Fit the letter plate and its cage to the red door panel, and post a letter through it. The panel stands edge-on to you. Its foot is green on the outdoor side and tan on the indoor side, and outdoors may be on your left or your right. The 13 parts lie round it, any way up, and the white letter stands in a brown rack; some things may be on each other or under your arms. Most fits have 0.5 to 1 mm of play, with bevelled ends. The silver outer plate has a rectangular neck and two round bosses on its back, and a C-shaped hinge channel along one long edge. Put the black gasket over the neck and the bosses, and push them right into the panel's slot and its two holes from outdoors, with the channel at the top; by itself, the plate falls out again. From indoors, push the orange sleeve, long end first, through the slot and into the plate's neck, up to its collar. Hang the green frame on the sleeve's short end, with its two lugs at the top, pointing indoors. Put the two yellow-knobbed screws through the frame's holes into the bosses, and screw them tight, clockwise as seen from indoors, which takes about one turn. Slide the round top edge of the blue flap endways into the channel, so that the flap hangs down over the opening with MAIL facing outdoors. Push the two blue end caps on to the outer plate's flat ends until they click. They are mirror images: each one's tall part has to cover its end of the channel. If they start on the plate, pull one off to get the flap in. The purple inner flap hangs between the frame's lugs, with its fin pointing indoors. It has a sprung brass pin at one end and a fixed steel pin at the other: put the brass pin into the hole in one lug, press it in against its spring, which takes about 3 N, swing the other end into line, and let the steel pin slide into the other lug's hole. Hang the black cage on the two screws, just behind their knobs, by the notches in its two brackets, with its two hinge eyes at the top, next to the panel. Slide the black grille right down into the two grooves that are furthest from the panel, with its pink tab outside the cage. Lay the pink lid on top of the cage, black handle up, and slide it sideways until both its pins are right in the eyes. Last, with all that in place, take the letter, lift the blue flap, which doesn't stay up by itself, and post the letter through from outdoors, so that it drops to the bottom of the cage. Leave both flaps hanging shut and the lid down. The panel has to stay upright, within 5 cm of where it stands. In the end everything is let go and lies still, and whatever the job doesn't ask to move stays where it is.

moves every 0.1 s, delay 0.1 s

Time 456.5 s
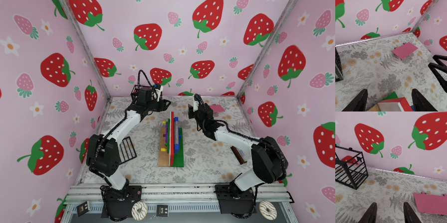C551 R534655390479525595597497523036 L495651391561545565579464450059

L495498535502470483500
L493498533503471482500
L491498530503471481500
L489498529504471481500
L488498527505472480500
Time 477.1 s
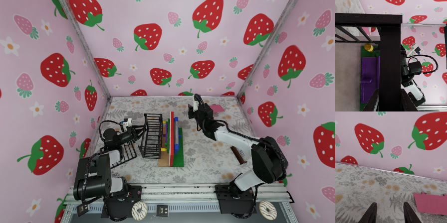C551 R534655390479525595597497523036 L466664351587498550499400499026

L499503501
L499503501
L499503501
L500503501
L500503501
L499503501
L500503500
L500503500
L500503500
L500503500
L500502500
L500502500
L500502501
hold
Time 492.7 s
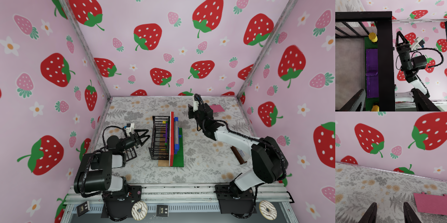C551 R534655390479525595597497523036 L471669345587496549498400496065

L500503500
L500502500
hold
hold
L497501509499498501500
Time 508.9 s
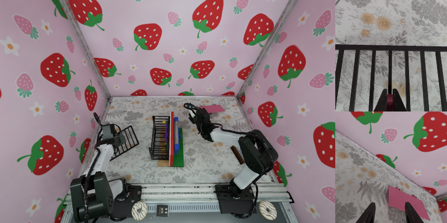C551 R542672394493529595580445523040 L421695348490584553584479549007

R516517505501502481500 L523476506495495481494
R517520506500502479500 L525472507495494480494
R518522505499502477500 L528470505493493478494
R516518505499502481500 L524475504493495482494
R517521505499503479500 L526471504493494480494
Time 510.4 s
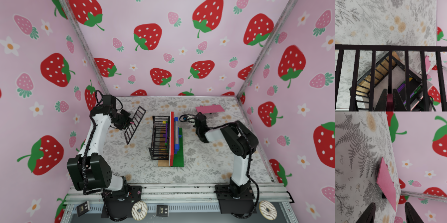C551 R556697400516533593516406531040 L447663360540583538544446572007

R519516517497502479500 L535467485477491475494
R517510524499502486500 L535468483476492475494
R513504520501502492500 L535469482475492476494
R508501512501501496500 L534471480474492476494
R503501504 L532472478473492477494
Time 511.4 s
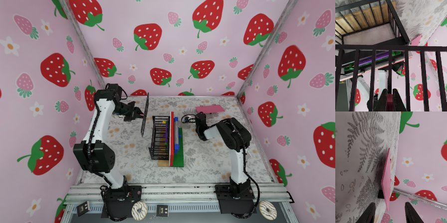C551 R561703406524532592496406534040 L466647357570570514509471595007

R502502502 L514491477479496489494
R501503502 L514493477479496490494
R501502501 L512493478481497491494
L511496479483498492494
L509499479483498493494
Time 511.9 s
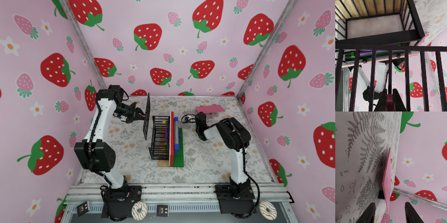C551 R562703406524532592495406534040 L469646354575566508504484599007

L508501478483498493494
L508501478484498494494
L507498479486499494494
L507494481488499494494
L507492483489499494494
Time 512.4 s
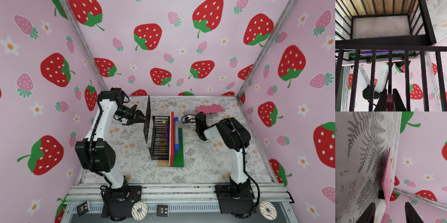C551 R562703406524532592495406534040 L469649352576565504503491600007

L507491484490499495494
L506492484490499495494
L506492484490499495494
L506492484490499495494
L506492484490499495494
L506492484490499495494
L505493485491499495494
L504494488493499497494
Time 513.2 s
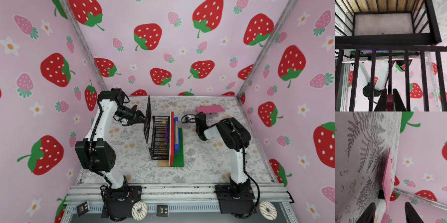C551 R562703406524532592495406534040 L470648350577563502502495600007

L503496491495499498494
L502497493496499499494
L501497493497500499494
L501497494
L501497494
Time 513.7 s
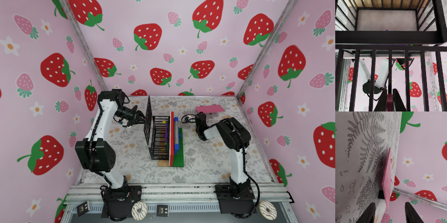C551 R562703406524532592495406534040 L471648349578562500502498600007

L501497494
L500497495
L500497495
L500497495
L500497495
L500497495
L500497495
L500498495
L500498495
L500498495
L503500495
L505502495
L506503495
L505505496
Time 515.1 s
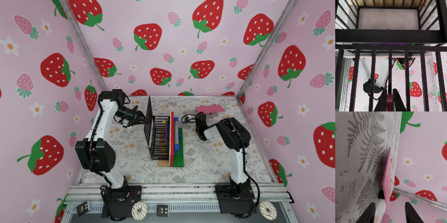C551 R562703406524532592495406534040 L472648348579561498502500600007

L503505499
L502504501
L501502504
L501501505503499500494
L501501505503499500494
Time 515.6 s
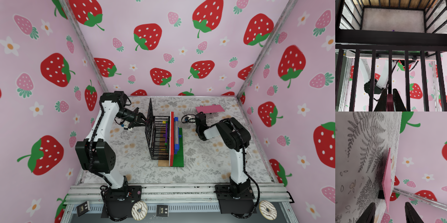C551 R562703406524532592495406534040 L473649347579561496502503600007

L501501505503500500494
L501500504503500500494
L501500504503500500494
L501500504503500500494
L501501504503500500494
L501500504503500500494
L501500504503500500494
L501500504503500500494
L501500504503500500494
L500500504503499500494
L500500504503499500494
L500500504
L500501503
L500501503
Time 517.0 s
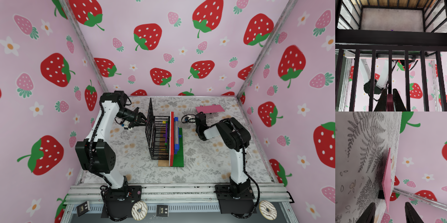C551 R562703406524532592495406534040 L473649347579561497502502600007

L500501503
L500500503
L500500502
hold
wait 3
L500502502
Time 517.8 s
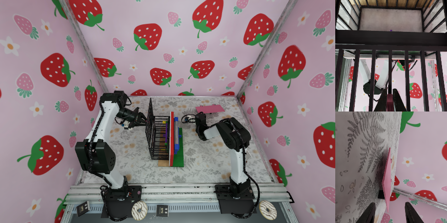C551 R562703406524532592495406534040 L473649347579561498502501600007

L500503501
L500503501
L500502501
hold
hold
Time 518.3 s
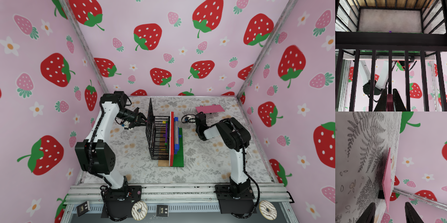C551 R562703406524532592495406534040 L473650348579561499502500600007

hold
L500501500
L500502500
L500502500
L500503500
L500503501
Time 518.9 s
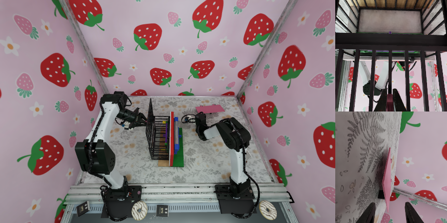C551 R562703406524532592495406534040 L473650348579561499502500600007

L500503501
L500503501
L500503500
L500503500
L500502500
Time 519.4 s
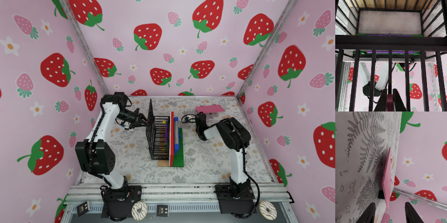C551 R562703406524532592495406534040 L473652348579561499502500600007

hold
hold
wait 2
L500504500499500500506
L499507500
L499511500
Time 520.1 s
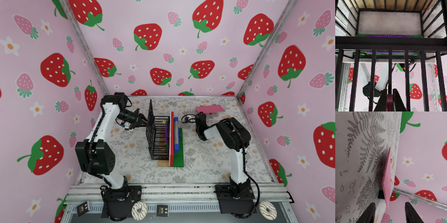C551 R562703406524532592495406534040 L473652348579561499502500600007

L499512500499500501500
L498515500
L498517500
L497520500500500502500
L497522500
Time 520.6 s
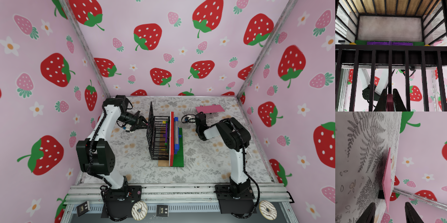C551 R562703406524532592495406534040 L473658348579561498501501600007

L497524500
L498526500
L498526500
L497526500
L497527500
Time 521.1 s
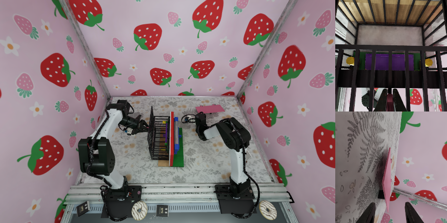C551 R562703406524532592495406534040 L473667348579561498501501600007

L497528500
L497528500
L497529500
L497530500499501503500
L498532500498501503500
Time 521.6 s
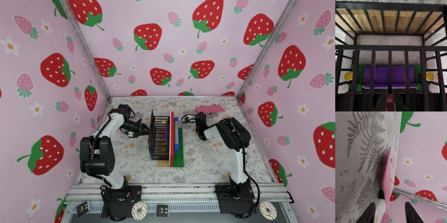C551 R562703406524532592495406534040 L473675348579561500501499600007

L497534500498501503500
L497536500498501503500
L497535500498501503500
L497534500498501502500
L497531499497501503500
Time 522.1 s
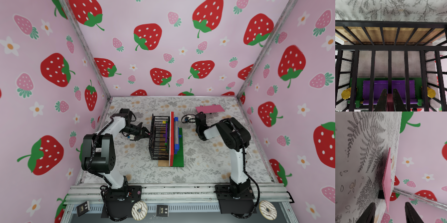C551 R562703406524532592495406534040 L473685348579561500501499600007

L496529499497501503500
L496526499497501504500
L495526498497501505500
L494524497497501506500
L493523497497501507500
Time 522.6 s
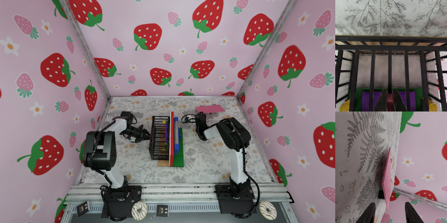C551 R562703406524532592495406534040 L473691348579561499501500600007

L495517497497501505500
L496513498498501503500
L497510499498501502500
L498508499
L499506500499501500500
L500504500
L500504500
L500504500
L500504500
L500504500
L500504500
L500504500
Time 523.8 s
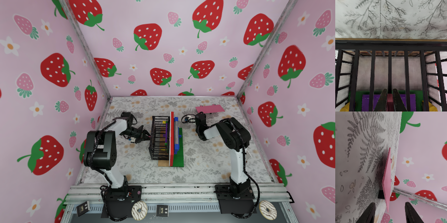C551 R562703406524532592495406534040 L473692348579561499501499600007

L500503500
hold
hold
R502502505 L499501500499500500520
R504503509 L499501500499500500520
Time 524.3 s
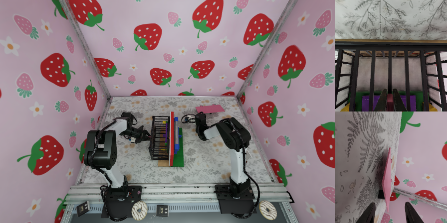C551 R562703406524532592495406534040 L473693348579561499502500600010

R505505514 L499500500499500500513
R505509515
R503511515499499499500 L499498501
R501511514 L499498502
R501510515 L495495502
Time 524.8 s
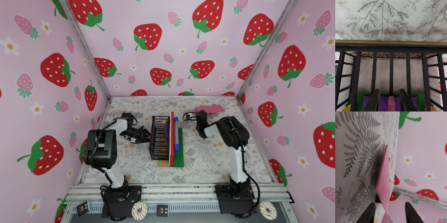C551 R565704411527531591497406533040 L473693347579561498502501600026

R501509515499497499500 L491492502
R502509515499497499500 L487488502
R501509513499497499500 L484487501
R499509510499497498500 L484488500
R497507506499497498500 L487490498
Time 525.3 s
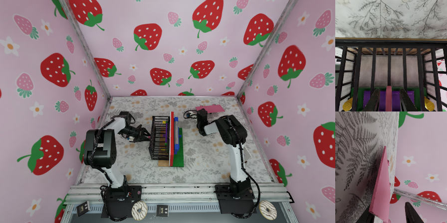C551 R567706417527530591498405532040 L470690348579561498502500600026

R496506503499497498500 L489491498
R496504502499497499500 L490492498
R496503503499497499500 L490493498
R496503503499497499500 L489494498
R496503502499497499500 L490494499
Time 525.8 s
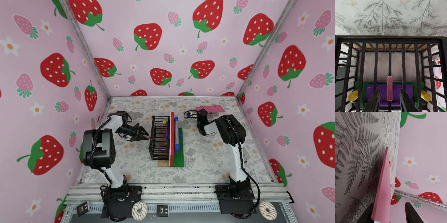C551 R567707417527530591498405532040 L467687348580561498503500600026

R497504502499497499500 L492496499
R497504501499497499500 L494497499
R497504501499497499500 L496499499
R497504501499497499500 L496499500
R497504501499498498500 L496500500
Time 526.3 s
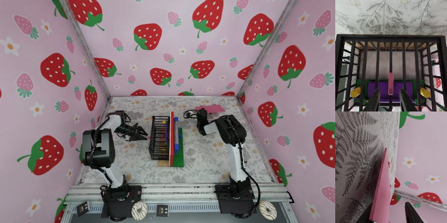C551 R567707418527530591498405532040 L466686348580560497503500600026

R497504501499498498500 L496500500
R497504501499498498500 L496500500
R497504501499498499500 L496499500
R497504501499498499500 L496499500
R497504501499498499500 L496500500
R497504501499498499500 L497500501
R497504501499498499500 L497500501
R497504501499498499500 L497500501
R498503501 L497500501
R498502501 L497500501
L497500500
L498500500
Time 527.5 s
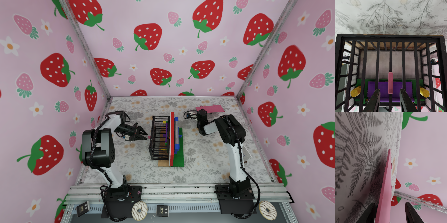C551 R566708418526531591496406533040 L465686348580560498503500600026

hold
hold
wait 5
R500499500500500500460
R500499500500500500460
R500499500500500500483
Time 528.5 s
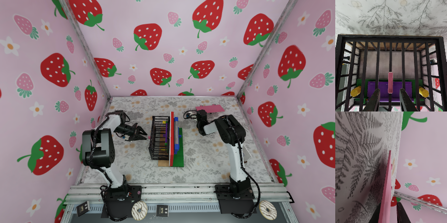C551 R566708418525531592496406533003 L465686348579561498503501600026

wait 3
R500493500
R500487500
R500478499
R500469499
R500463499
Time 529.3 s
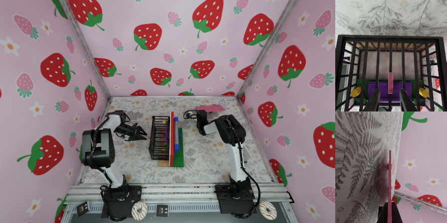C551 R566707418525532591496406534003 L465686348579561498503501600026

R500458500
R500465501
R500473501
R500480501
R500481501
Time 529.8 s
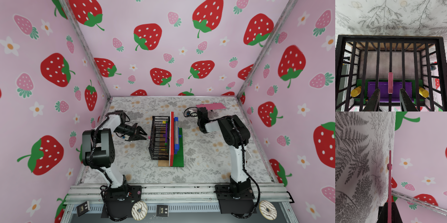C551 R566702417525533591495407535003 L465686348579561498503501600026

R500479501503500501498
R500479502504500501498
R500478502504500501498
R500478502504500501498
R500478502504500501498
R500478502504501501498
R501478502504501501498
R501478502504501501498
R501478502504501501498
R501478502504501501498
R501478502504501501498
R501479502504501501498
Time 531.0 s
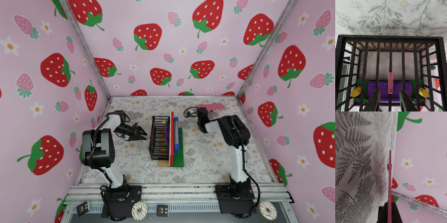C551 R566702417525534591495407536003 L465686348579561498503501600026

R501483502503501501498
R501491501
hold
R501504499
R502503499
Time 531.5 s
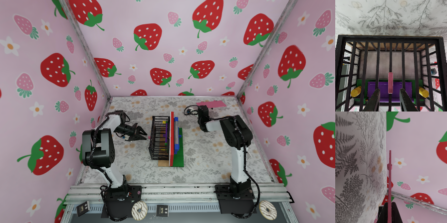C551 R566696418525531592496406533003 L465686348579561498503501600026

R501503499
R501502499
R502502499
R501502499
R499496499502501502498 L498492505503501501500
R496490498504502505498 L497485510506502502500
R490476497508504512498 L494474518512505504500
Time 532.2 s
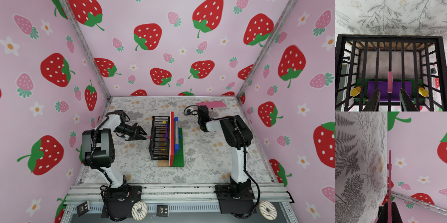C551 R566696418525531592497406533003 L465684349579561499503499600026

R485465496511505517498 L491468522517507505500
R481458494513505521498 L490468524520509507512
R478457493514505523498 L489472524521510508512
R478460493514505525498 L491478523521510508507
R480463493513506526498 L492482525522511508500
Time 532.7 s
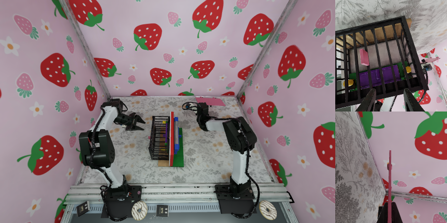C551 R560682417524523594517403520003 L462670359575565508511475596038

R481466492513505526498 L495486527522511508500
R482466491513505526498 L497487529523512508500
R482467491513504527498 L502486530524513507500
R482467492513504527498 L505485532525514507500
R482468492513503528498 L510485532526515507500
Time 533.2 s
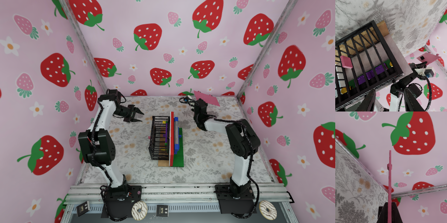C551 R553668414522515596546411503003 L460662369572568517524453585038

R481469491513503528498 L513484532526515506500
R481471491512503528498 L515484532527515506500
R481471491512502528498 L516483534528516505500
R482473491512502528498 L519483533529516505500
R483474490512501528498 L521482533529516504500
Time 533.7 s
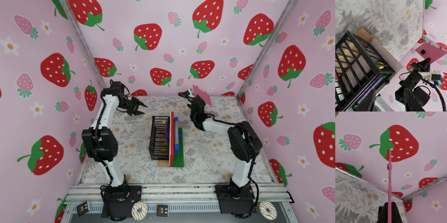C551 R546656411521508597571430490003 L465655378571566523540435564038

R483476490512501528498 L523482531530516504500
R482475491513500529498 L524480531531516503500
R481475491513500530498 L525480530531516503500
R481473491514500530498 L526479530532516502500
R482473491514499531498 L527479529532516501500
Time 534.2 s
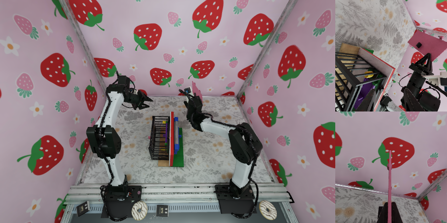C551 R539648407521503598588456482003 L472649386573562527552423536038

R482473491514499531498 L528479528533516501500
R483475491514499531498 L528478528534515500500
R482476491514499531498 L528477527535515500500
R481479491514498531498 L527476527536514499500
R481482491513497531498 L527477526537514499500
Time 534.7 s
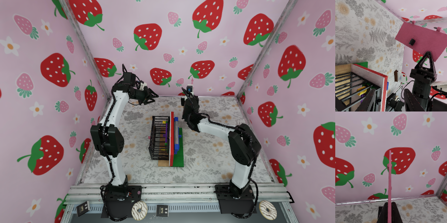C551 R533640404521497598597490479003 L481645392577556532558418504038

R480486492513497531498 L525480526537513499500
R480490493512497530498 L524484524536512500500
R479493494511496530498 L522485522537511500500
R478498495510496529498 L520483520538510500500
R476504496509495528498 L518482517539509499500
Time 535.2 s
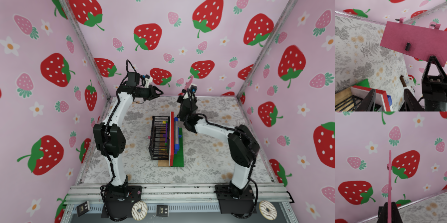C551 R528632400521490597594528482003 L488643398580546538557423473038

R475509497509495528498 L516476515540508499500
R479514500506496520498 L512470511535506498500
R482516501504497515498 L513464509530505498500
R485515502503497512498 L514462507525504497500
R485513502503497511498 L515466505521503498500
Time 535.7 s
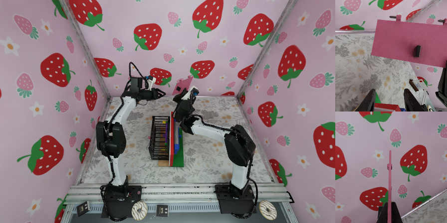C551 R523630398522486597583554489003 L491647402582538542556431454038

R484514502503496510498 L515470505519503498500
R483516502502496508498 L514474506517502498500
R484517502501497506498 L511475507516501498500
R483517502501497506498 L508477507515500499500
R482517502502496508498 L506479507514500499500
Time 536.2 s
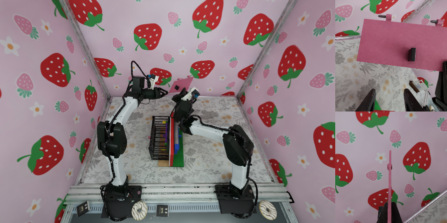C551 R522629397523485596576564492003 L494645403584535542554433449038

R484517502501496506498 L505479507513500499500
R486518503500497503498 L505479507513500499500
R487518503 L505479507513500499500
R487518504 L505479507513500499500
R487518504499497499498 L505479507513500499500
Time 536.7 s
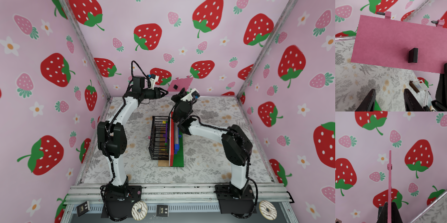C551 R521629396523484596572570494003 L495644403583535543554434448038

R487518504498497498498 L505479507513500499500
R487518504498497498498 L504480507513500499500
R487518504498497498498 L503482506511500499500
R487518504498497498498 L501484505509500499500
R487518504498497498498 L500487504507500499500
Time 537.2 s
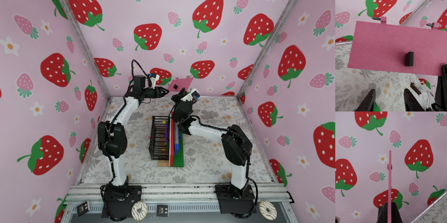C551 R521628396523484596571570495003 L496643404584533544554436445038

R487518504498497497498 L500487503507500499500
R487518504498497497498 L500488503507500499500
R487518504498497497498 L500488503506500499500
R487519504498497497498 L500489503506500499500
R487518504498497497498 L500489502506500499500
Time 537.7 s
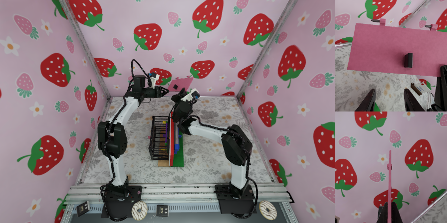C551 R521628396523484596571570495003 L496642404584532545554437444038

R487519504498497497498 L500490502506500499500
R487518504498497497498 L500490503506500499500
R487518504498497497498 L500490502505500499500
R487518504498497497498 L500491502505500499500
R487518504498497497498 L500491502505500499500
R487518504498497497498 L500491502505500499500
